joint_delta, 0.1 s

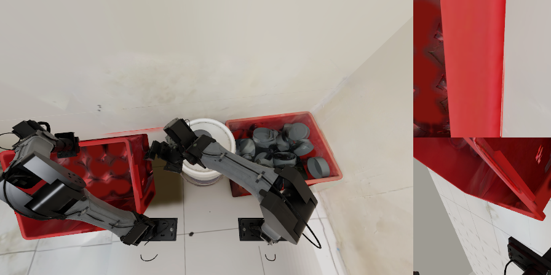R joints 49 104 77 -22 -39 71, 225 191 164, -14 80 -59, -18 -60 -78, 92. L joints 50 119 90 -34 11 -52, 342 596 71, 42 22 -88, 88 12 45, 16. Camera 52 5 728, 44 0 -90, 0 -100 0

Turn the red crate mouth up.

L489532536507476483484
